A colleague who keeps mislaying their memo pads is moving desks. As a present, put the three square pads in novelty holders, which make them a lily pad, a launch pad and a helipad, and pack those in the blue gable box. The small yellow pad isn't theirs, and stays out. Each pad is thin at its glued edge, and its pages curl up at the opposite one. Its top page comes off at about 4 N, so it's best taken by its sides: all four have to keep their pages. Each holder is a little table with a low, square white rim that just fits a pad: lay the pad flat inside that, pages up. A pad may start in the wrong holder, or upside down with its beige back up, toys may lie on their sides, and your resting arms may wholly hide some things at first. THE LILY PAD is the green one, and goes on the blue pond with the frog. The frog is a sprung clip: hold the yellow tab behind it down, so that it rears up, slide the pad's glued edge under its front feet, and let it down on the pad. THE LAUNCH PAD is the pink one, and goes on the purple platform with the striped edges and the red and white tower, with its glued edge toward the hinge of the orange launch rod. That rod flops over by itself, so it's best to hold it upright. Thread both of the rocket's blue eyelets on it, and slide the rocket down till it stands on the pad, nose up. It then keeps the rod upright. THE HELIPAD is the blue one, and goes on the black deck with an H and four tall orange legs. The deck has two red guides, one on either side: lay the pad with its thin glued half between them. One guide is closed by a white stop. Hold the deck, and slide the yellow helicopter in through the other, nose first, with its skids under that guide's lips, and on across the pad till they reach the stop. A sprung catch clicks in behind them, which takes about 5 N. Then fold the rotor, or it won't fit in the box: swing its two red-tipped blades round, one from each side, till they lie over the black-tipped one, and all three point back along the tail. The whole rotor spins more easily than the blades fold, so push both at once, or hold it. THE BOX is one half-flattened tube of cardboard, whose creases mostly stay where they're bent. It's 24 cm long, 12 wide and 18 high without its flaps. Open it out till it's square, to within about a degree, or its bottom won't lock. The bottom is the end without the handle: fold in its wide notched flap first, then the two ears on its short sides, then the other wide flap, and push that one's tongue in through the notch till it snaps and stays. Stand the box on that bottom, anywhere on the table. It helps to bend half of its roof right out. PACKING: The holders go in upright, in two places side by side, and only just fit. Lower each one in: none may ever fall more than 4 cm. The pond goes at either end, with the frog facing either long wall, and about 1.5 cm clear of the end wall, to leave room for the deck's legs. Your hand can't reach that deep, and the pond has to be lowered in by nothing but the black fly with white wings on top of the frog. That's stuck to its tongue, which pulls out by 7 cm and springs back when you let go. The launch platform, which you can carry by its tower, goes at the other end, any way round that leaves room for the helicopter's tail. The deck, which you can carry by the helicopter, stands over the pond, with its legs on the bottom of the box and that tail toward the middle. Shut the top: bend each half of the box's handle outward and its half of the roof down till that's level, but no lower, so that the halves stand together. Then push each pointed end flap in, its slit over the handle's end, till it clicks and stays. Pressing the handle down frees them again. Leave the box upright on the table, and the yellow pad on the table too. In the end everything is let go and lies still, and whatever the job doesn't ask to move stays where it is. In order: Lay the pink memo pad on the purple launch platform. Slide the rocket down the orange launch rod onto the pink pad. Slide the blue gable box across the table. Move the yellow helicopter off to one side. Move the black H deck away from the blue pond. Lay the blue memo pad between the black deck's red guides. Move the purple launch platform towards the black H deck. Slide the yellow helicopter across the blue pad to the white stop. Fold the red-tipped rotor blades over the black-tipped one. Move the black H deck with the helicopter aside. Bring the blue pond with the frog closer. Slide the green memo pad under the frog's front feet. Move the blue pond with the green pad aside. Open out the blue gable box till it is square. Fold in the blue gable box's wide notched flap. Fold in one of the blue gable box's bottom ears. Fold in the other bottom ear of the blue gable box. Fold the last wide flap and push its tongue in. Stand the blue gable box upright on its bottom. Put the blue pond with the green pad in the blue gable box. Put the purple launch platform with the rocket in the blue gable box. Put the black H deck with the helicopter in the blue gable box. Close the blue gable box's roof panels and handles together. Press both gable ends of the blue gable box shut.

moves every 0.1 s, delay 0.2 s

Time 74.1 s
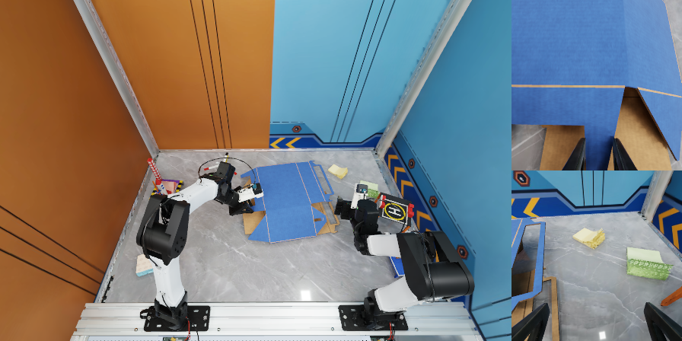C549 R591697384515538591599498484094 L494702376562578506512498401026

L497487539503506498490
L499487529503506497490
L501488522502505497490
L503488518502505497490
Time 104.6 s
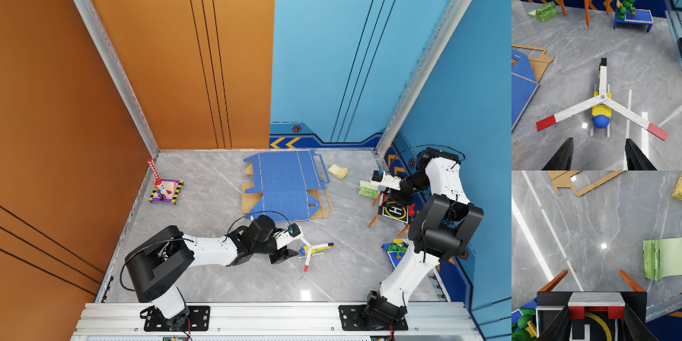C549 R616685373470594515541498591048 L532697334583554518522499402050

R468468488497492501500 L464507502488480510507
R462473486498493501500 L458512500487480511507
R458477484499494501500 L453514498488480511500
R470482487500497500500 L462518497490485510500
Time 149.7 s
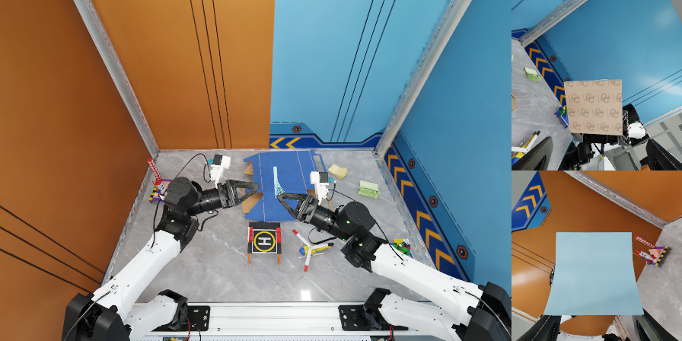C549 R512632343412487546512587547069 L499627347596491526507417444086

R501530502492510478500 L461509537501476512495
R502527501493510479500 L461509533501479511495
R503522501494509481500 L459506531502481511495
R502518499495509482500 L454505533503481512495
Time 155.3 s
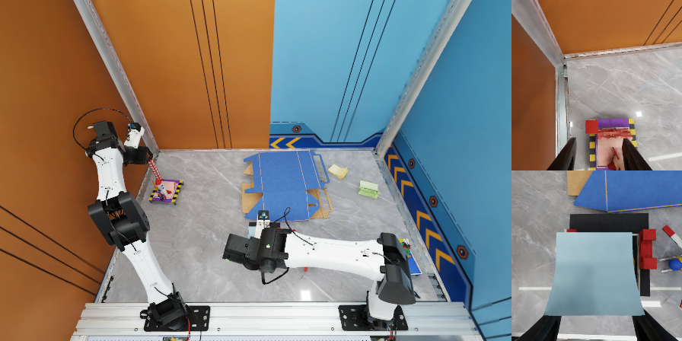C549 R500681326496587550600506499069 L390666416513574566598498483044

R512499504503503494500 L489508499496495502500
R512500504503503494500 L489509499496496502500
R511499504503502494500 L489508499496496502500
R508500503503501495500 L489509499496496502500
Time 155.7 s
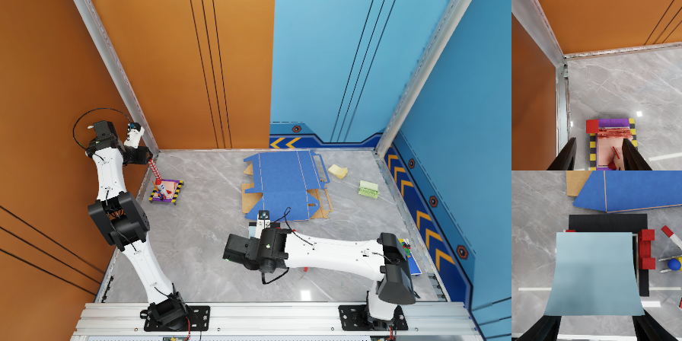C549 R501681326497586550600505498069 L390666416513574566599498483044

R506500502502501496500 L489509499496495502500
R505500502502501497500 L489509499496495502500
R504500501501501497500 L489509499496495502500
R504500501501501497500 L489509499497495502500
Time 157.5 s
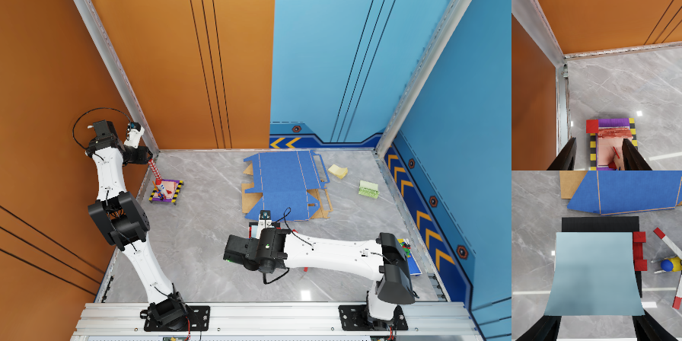C549 R503681327500586551600502497069 L390666416512574566599499483043

R506506503 L491508500497496501500
R505502502 L491507499497496501500
R505501502 L491507500497496501500
R506502502 L491507500497496501500
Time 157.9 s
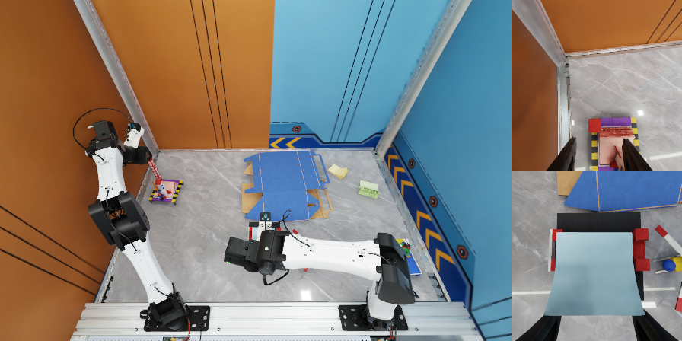C549 R503684327500586551600502497069 L389666416511575566599499484043

R507502502 L492507500497496501500
R507502502501500497500 L492506499498496501500
R507502502501500497500 L492505499498496501500
R507502501501500497500 L492505499498496501500
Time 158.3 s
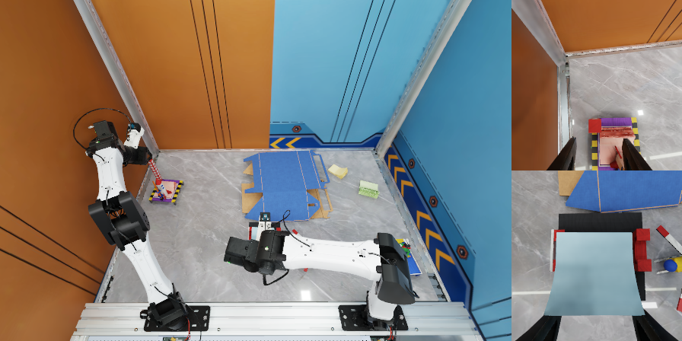C549 R503684327500586551600502497069 L389667416511575565599499484043

R507502501501500497500 L492505499498496501500
R507501502501500497500 L492505499498496501500
R507502502501500497500 L492506499498497501500
R507502502501500497500 L493505499498497501500
R507502502501500497500 L494505500498497500500
R507502502501500497500 L495505500
R507502501501500497500 L495504500
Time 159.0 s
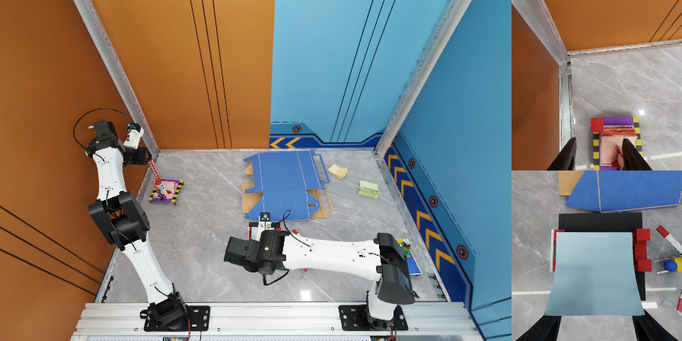C549 R503684327500586551600502497069 L388667416510575565599500485043

R506501501 L496503500
R505500501 L496503500
R504499501 L496503500
R503499501 L496503500
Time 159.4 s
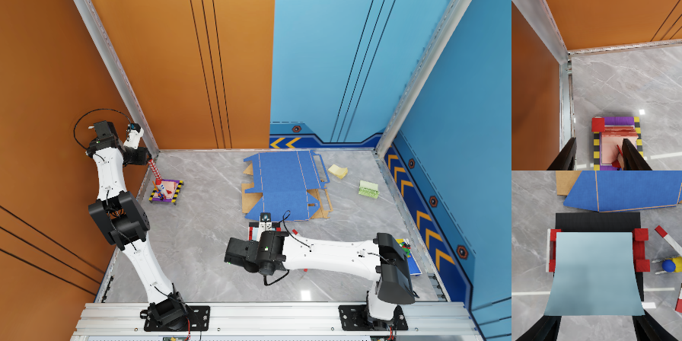C549 R503684327501586552600501497069 L388668416509576565599500485043

R503499501 L496503500
R503499501 L496503500
R503499501 L496502500
R503499500 L497500499
R503499500
R502498500 L500498499
R502498501
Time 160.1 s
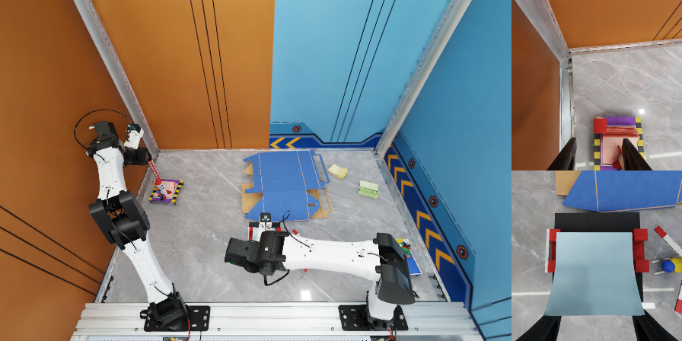C549 R503684327501586552600501497069 L388669416509576564599500486043

R502498501 L500498499
R501498501 L500498499
R501498500 L500498499
R501498500 L500498499
R501498501 L500498499
R501498501 L500498499
R501498501 L500498499
R501498500 L500498500
R501498500 L500498500
R501498500 L500498500
R501498501
R501498501
R501498500
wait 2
R501498500
R502498501
R503498502
R503498501
R503498501
R503498501
R503498501
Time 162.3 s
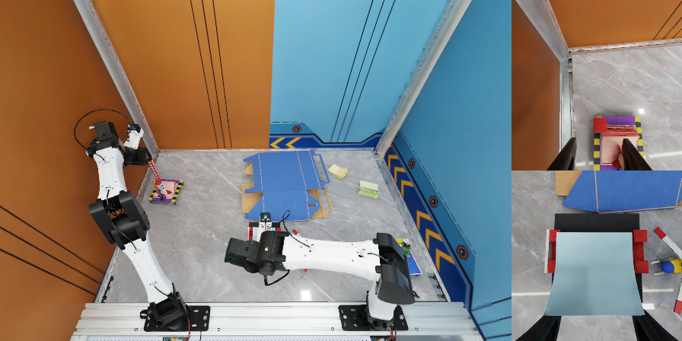C549 R504684327501585552600500498069 L388669416509577564599500487043

R502498501
R502498501
R502498501
R502497501
R502497501
R502498501
R502498501
R502497501
R502497501
R502497501
R502497501
R502497501
R502498501
R502498501
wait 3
R500505501
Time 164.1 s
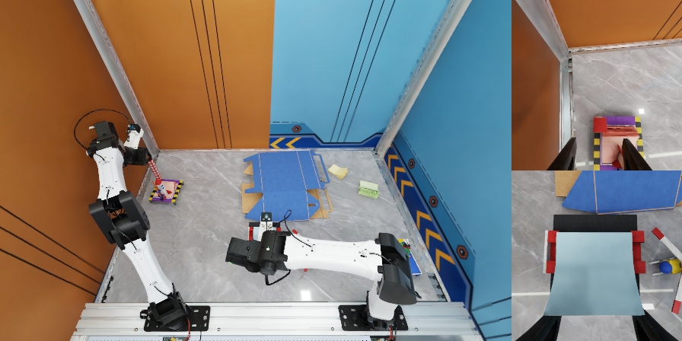C549 R504684327501585552600500498069 L388669416509577564599500487043

R499508501
R498508501
R497507501
R497508501
R497508501
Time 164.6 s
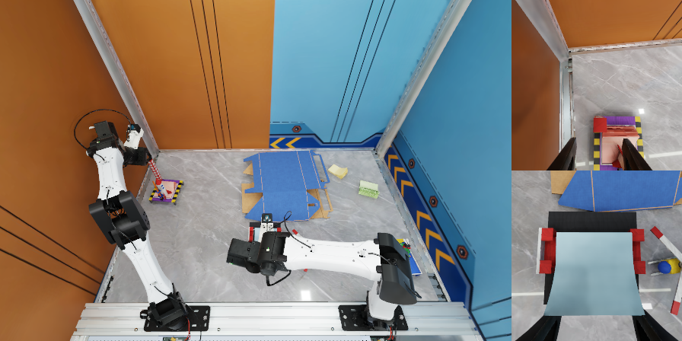C549 R505686327502585552600499498069 L388669416509577564599500487043

R497509501
R497509501
R498508500
R497505500
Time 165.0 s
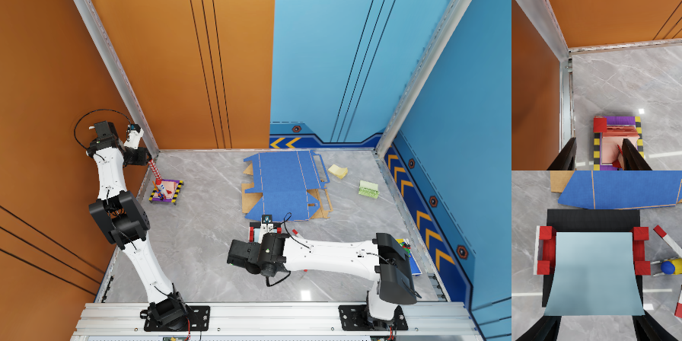C549 R505688327502585552600499498069 L388669416509577564599500487043

R497503500
R498503500
R498503500
R498503500
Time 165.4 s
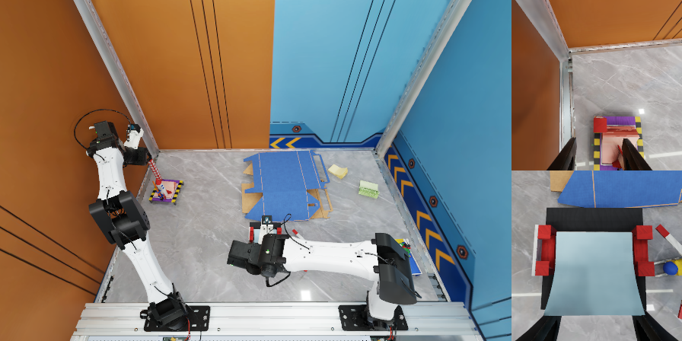C549 R505689328501585552600500498069 L388669416509576564599500487043

R498503500
R498503500
R498503500
R498503500
R498503500
R499503500
R499503500
R499503500
R500503499
R500503499
R500503499
R500503499
R500503499500500499518
R500503499500500499518
R500503499500500499510
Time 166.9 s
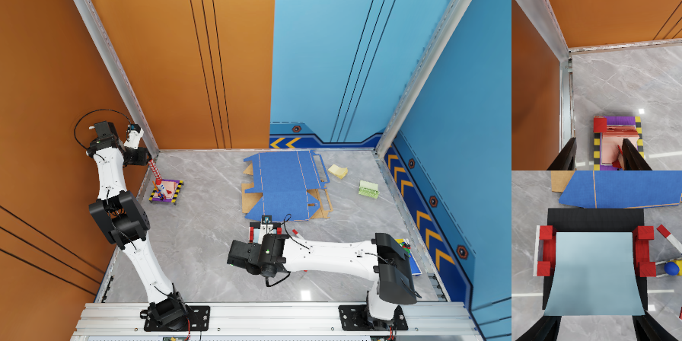C549 R505689328501585552600500498073 L388669416509576564599500487043

R500503499
R500503499
R500502500
R500503500
R500502500
R500502499
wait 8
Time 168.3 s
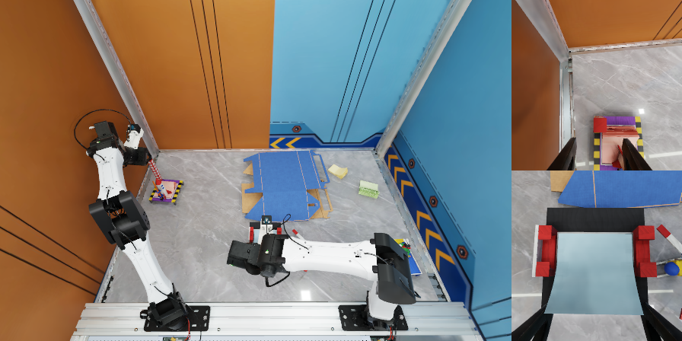C549 R505689328501585553600500498086 L388669416509576564599500487043

R500490498 L501508503
R500481495 L502516506500499501500
R499479496 L502516506
R499476495 L501515508
R501478494 L501510510
R502480494 L501509510
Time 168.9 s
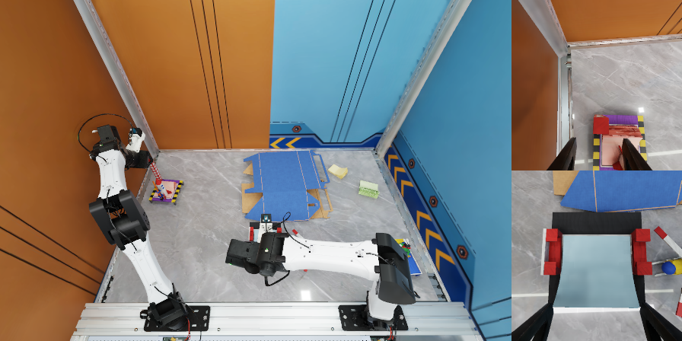C549 R504686328501585553600500497086 L388674416508578563599499488043

R502483495 L501510508
R503486496 L501511508
R502488496 L502512507
R501489497 L502510507
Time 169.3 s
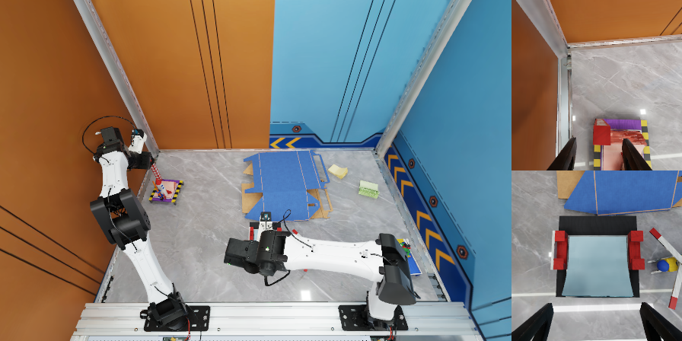C549 R504681326502585553600500497086 L388676417507577564599500488043

R500490497 L502512507
R500492498 L502513507
R500493498 L501513506
R499493499 L501512504
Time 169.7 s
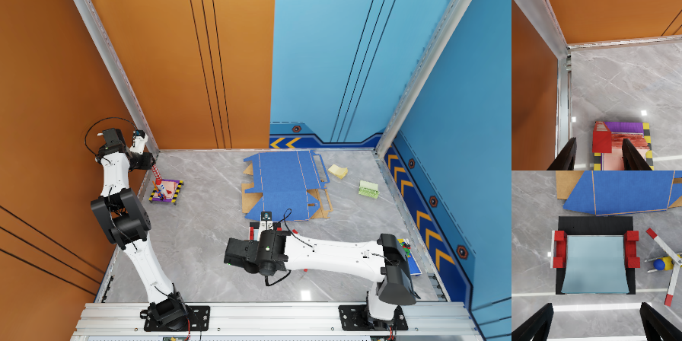C549 R504680326502585552600499497086 L388677418507576565599501488043

R499493499 L501511504
R499493499 L502511503
R499493499 L502511503
R499493499 L502512503
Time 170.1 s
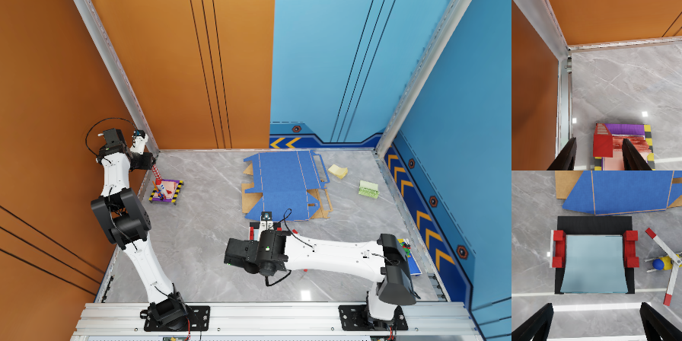C549 R505680326503585552600499497086 L388678419507576565599502488043

R499493499 L502511503
R499494499 L502512503
R499496499 L502511503
R500497499 L502511503
R500498499 L502511503
R500498500 L502511503
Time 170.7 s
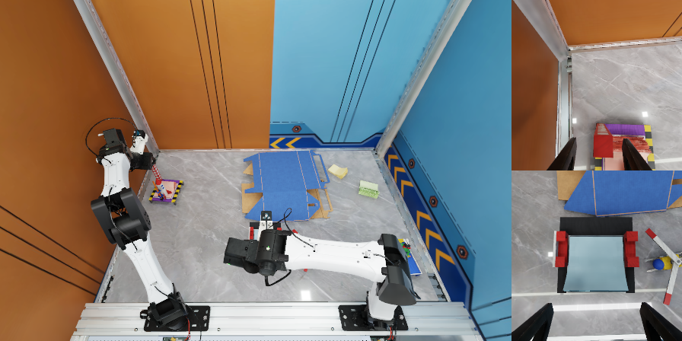C549 R504679326502585553600499497086 L388678419507576565599502488043

L502511503
R500498500 L502511503
L501511502
L500511502
L499511501
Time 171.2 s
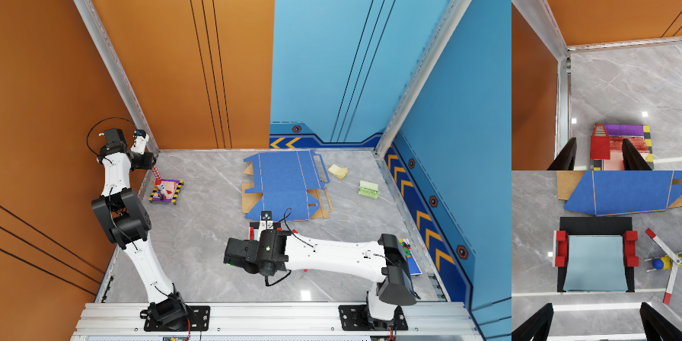C549 R504679326502585553600499497086 L388678419507576565599502488043

L499511501
L499511501
L499511501
L499511501
L499511501
L499511501
L499511501
L499510501
L499507500
L499502500
hold
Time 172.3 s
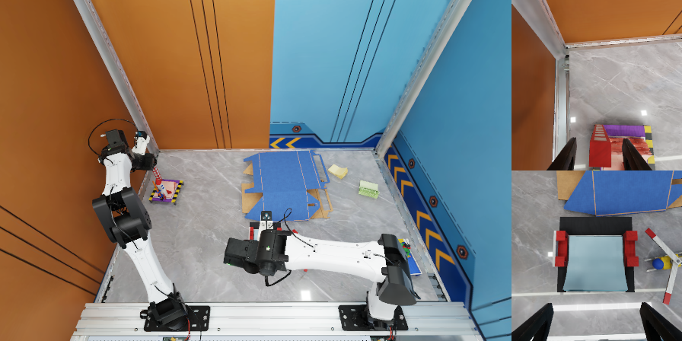C549 R504679326502585553600499497086 L388680420507576564599501488043

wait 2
L500499500500500500491
L500499500500500500491
L500499500500500500482
L500499500500500500482
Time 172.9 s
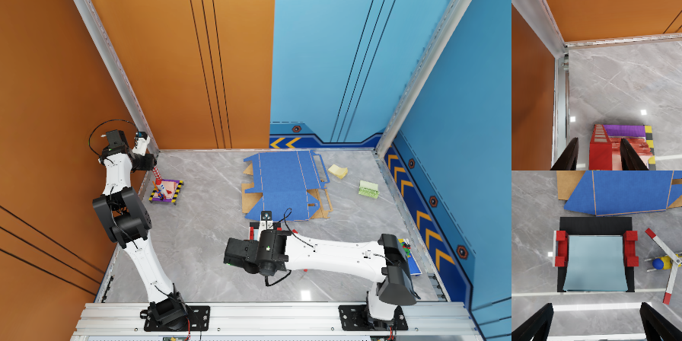C549 R504679326502585553600499497086 L388681420507577564599501488037

L500499500500500500482
L500499500500500500486
L500499500500500500488
L500499500500500500493
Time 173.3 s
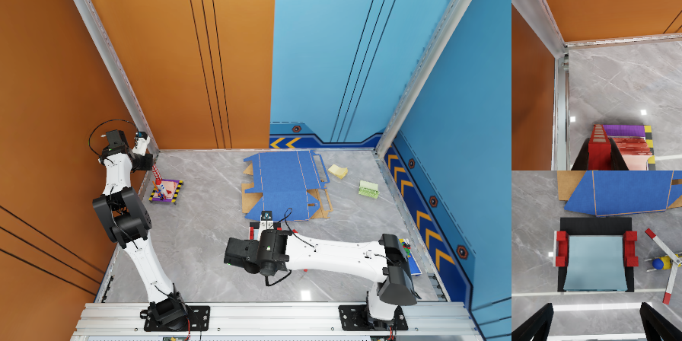C549 R504678326502585553600500497086 L388681420507577564599501488016

L500499500500500500493
L500499500500500500493
hold
hold
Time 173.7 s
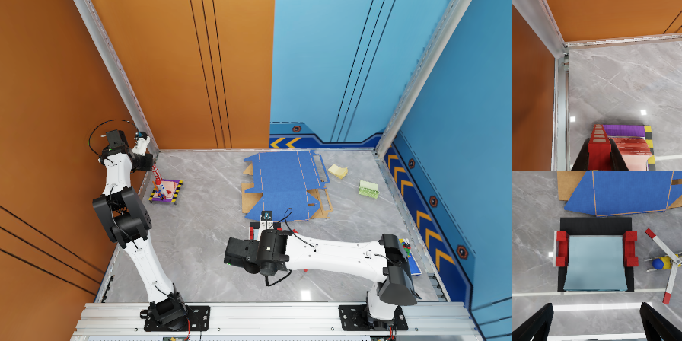C549 R504678326502585553600500497086 L388681420507577564599500488016

hold
R502494500497493499500 L500485499
R504488501494486497500 L500471499
R507487501492480497495 L502463487501501500490
R509491501491478497495 L504460474501503500490
R509498500491480496495 L506469468500503500490
R510507498491480495495 L508472459501504500490
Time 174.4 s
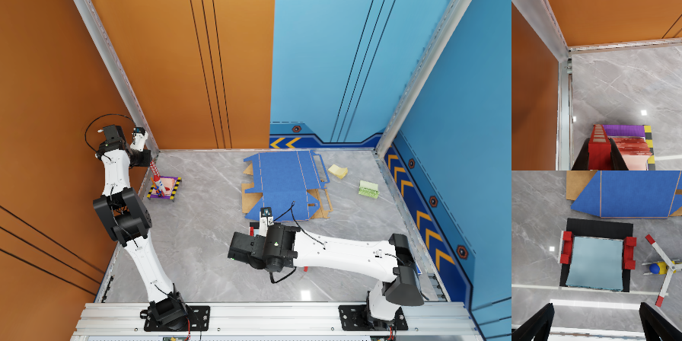C549 R505674326496586551600499508084 L388676420507577563599501488016

R509513498492479495495 L507474453504504501490
R510515499492479496495 L508477449505504501490
R511513500493478498495 L507477453507504501490
R509511500494478499495 L506476457509504502490
